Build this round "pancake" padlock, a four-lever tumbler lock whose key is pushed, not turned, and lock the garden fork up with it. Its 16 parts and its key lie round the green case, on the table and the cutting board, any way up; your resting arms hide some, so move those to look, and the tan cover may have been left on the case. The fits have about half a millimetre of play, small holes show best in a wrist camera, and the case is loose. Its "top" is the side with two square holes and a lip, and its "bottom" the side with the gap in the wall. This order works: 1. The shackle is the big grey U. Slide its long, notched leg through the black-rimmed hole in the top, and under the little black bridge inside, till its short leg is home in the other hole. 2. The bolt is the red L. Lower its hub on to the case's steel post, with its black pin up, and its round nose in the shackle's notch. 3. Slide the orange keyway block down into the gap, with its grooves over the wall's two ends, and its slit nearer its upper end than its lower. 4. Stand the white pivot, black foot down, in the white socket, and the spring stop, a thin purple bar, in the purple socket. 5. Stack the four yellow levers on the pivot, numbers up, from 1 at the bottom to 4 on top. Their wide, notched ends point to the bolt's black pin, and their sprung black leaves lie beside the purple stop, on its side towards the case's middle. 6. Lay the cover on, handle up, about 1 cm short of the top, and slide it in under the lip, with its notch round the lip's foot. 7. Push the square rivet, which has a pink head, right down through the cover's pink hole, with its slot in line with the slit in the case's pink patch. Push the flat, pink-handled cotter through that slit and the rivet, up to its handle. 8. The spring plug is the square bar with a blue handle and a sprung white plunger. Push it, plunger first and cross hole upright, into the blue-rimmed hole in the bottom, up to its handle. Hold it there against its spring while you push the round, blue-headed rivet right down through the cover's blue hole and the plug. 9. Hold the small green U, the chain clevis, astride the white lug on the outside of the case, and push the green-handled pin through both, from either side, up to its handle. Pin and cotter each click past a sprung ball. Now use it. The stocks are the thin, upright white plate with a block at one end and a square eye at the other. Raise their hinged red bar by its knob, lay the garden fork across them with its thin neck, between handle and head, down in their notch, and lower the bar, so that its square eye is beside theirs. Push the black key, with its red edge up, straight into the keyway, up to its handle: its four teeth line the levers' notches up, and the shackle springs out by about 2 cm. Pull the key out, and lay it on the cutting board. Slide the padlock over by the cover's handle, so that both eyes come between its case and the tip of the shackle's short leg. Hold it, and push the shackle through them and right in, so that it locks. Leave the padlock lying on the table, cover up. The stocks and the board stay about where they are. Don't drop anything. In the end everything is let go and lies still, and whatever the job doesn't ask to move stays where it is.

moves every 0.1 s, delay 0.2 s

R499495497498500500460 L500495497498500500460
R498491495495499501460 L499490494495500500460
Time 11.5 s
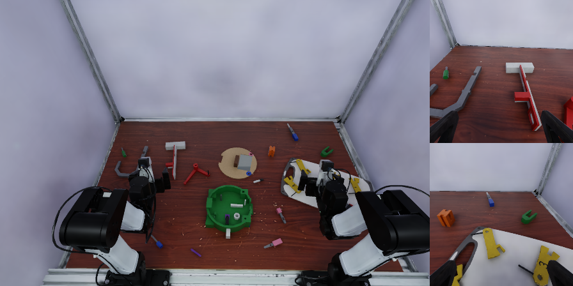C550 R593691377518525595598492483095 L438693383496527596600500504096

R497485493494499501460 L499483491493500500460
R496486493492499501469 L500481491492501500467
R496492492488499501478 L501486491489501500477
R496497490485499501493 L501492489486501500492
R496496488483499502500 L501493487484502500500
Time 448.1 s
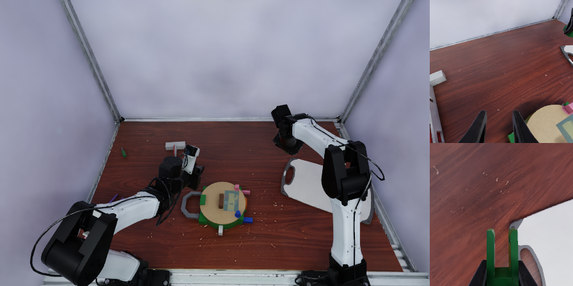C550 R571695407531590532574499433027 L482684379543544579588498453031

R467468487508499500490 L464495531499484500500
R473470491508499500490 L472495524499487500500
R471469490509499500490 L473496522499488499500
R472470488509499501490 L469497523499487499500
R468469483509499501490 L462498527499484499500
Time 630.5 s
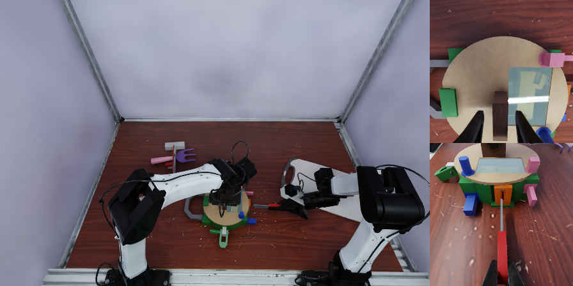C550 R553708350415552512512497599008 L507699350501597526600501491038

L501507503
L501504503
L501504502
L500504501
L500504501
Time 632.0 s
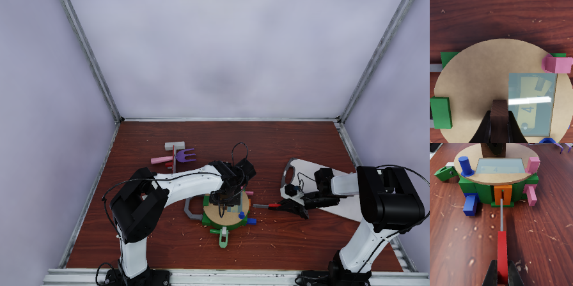C550 R553708350415552512512497599008 L507702351502597526599501490016

L500500500500500500486
L500500500500500500486
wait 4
R498498502501500502493
R497496503502499504493 L500501500
R495496504502499504493
R493496504501500504493
R493496504501500503493
R494497502501500503493
R495497501500500503493
R496497501500500503493
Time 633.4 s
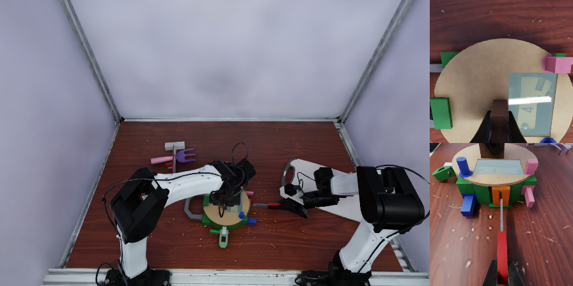C550 R552708351415552513512495599008 L507702351502597526599501489016

R496496501500499503493
R496496501500499503493
R496496501500499503493
R497497501
R498498501
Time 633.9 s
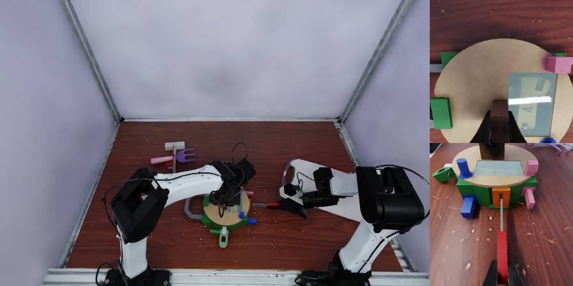C550 R551708350415550513512495599008 L507702351502597526599501489016

R499499502
hold
hold
hold
hold
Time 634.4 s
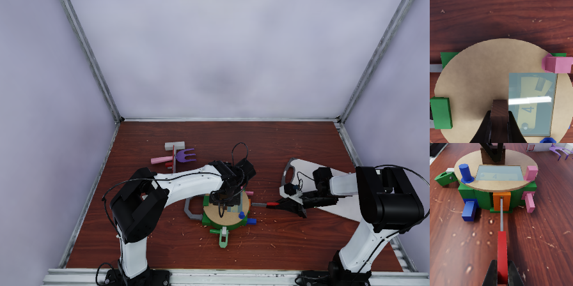C550 R551707351414549513512495599008 L507702351502597526599501489016

R501502499
hold
hold
hold
hold
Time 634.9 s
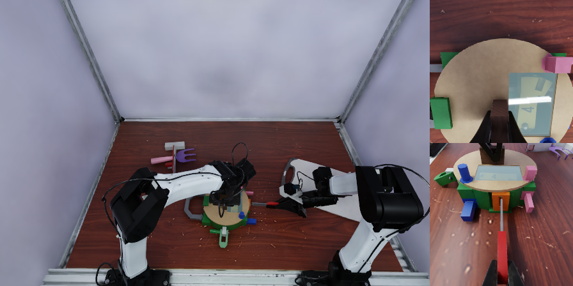C550 R551707351414549513512495599008 L507702351502597526599501489016

R500501499
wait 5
R498501499
R497500499
R496500499
R495500499
R494500499
R494501499
R494500500
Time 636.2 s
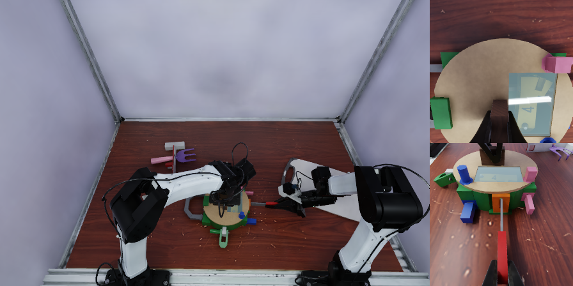C550 R550707351414549512511496599008 L507702351502597526599501489016

R494499500
R494499500
R494499500
R496499500
R498498500
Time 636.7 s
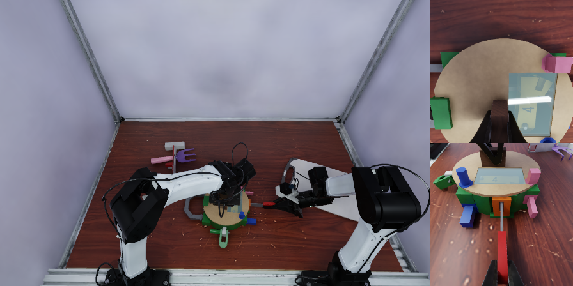C550 R547708351413549511511497599008 L507702351502597526599501489016

hold
hold
hold
hold
hold
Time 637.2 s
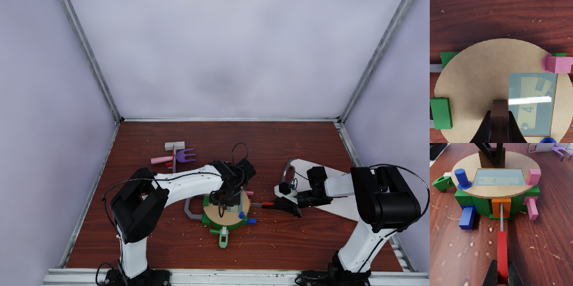C550 R547708351413549511512497599008 L507702351502597526599501489016

hold
hold
hold
hold
hold
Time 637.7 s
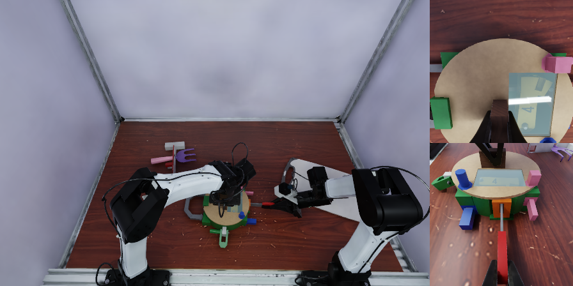C550 R547707351414549512512496599008 L507702351502597526599501489016

R496500501
R492500501
R489500501
R488500502
R488500502
R489500501
R492500501
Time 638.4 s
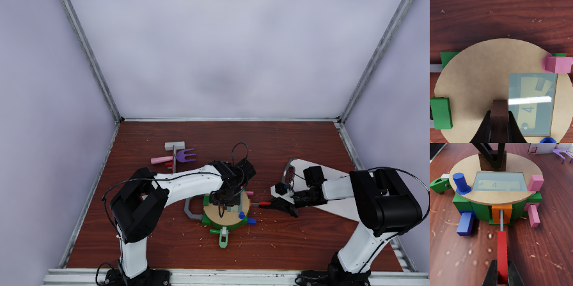C550 R543707351414550512511495599008 L507702351502597526599501489016

R492500501
R492501501
R492501501
R495501501
R497501500
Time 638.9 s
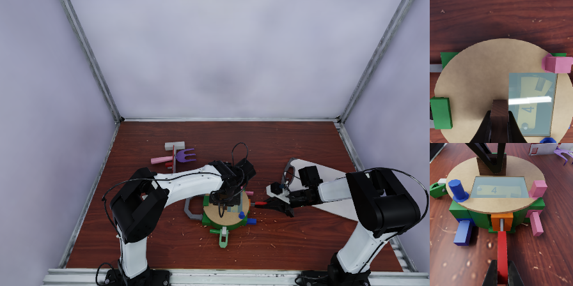C550 R539707351414550512512496599008 L507702351502597526599501489016

hold
hold
hold
hold
R498500501
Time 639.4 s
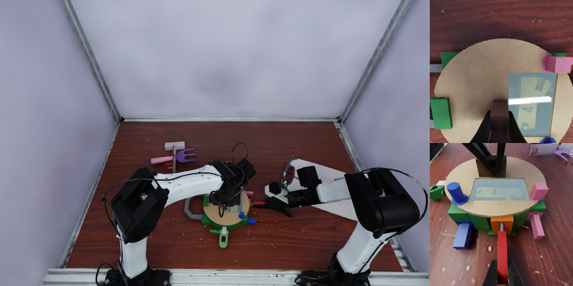C550 R539707351414549512512496599008 L507702351502597526599501489016

R495500501501499500493
R494499501
R493499501
R491499501501499501493
R490498501
